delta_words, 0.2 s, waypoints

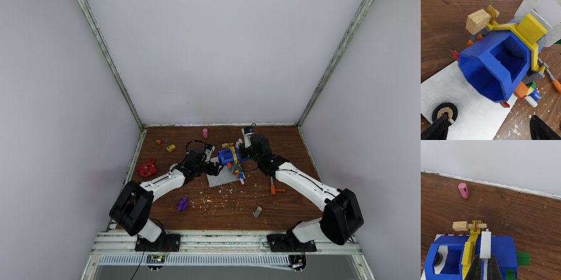R 151 676 530, -26 49 83, 96 3 28, 9. L 12 773 475, 62 59 51, 77 -36 -53, 87. Camera 910, -1 77 64, 100 2 0

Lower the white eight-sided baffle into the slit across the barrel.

R left 2 near 1 tipaway 1 tipright 2 close 9 L right 0 close 1
